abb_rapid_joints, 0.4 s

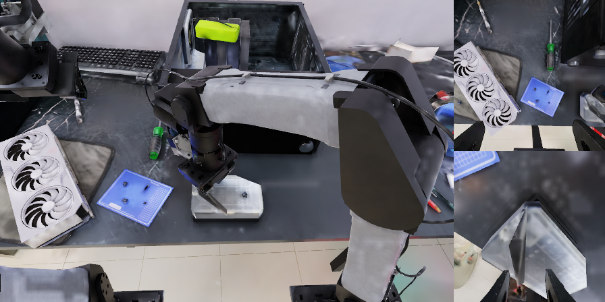R joints 49 108 85 -69 0 3, 226 31 92, -1 -1 -100, 72 -70 0, 38. L joints 14 77 97 -83 6 10, 274 280 303, 47 0 -89, 3 -100 2, 92. Camera -67 10 564, 63 -3 -77, -3 -100 1
T_ROB_R: MoveAbsJ [49.2,107.6,85.5,-68.8,-0.3,3.1], vmax, fine, tool0;
T_ROB_R: g_MoveTo 37.9;
T_ROB_L: MoveAbsJ [13.9,76.6,97.1,-83.3,6.3,10.3], vmax, fine, tool0;
T_ROB_L: g_MoveTo 92.2;

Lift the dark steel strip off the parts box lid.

T_ROB_R: MoveAbsJ [49.7,108.1,85.5,-68.4,-0.2,3.2], vmax, fine, tool0;
T_ROB_R: g_MoveTo 37.6;
